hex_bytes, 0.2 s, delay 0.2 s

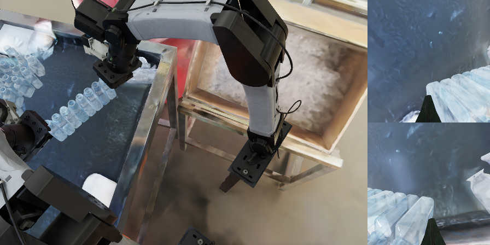R -183 629 358, -34 93 -10, 62 30 73, 0. L -328 627 218, 12 92 38, 67 -36 65, 0. Camera 732, 0 93 37, 100 0 0

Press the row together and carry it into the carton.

7FA80380A800800800FFF7F07FC8097FB7DF7F4FFF
